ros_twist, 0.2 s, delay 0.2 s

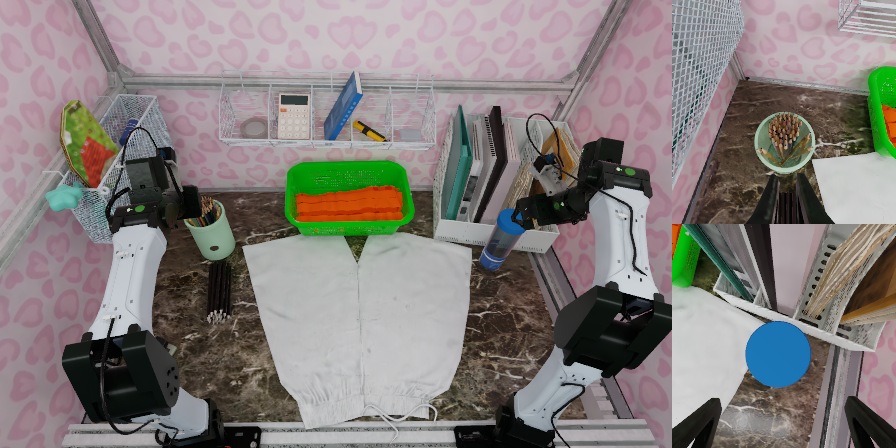R 413 -409 251, 49 9 -87, 19 -98 0, 92. L 445 384 285, 79 11 -60, 14 -99 0, 15. Camera -128 40 876, 64 0 -77, 0 -100 -1

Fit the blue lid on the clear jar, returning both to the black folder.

right_twist: {linear: {x: 0.001, y: -0.001, z: 0.000}, angular: {x: 0.01, y: 0.02, z: 0.01}}
right_gripper: {position: 0.093}
left_twist: {linear: {x: 0.000, y: 0.000, z: 0.000}, angular: {x: 0.00, y: 0.00, z: 0.00}}
left_gripper: {position: 0.015}
